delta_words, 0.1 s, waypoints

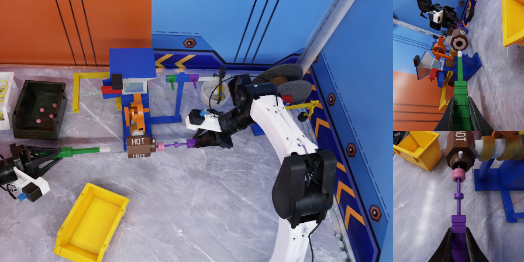R 103 720 395, -67 72 -14, -17 4 99, 20. L -263 724 330, 86 14 50, 6 93 -35, 20. Camera 847, 12 85 51, 99 -14 0

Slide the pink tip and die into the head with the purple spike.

R left 3 up 3 away 2 tipaway 1 close 14 L right 0 tipaway 0 close 14
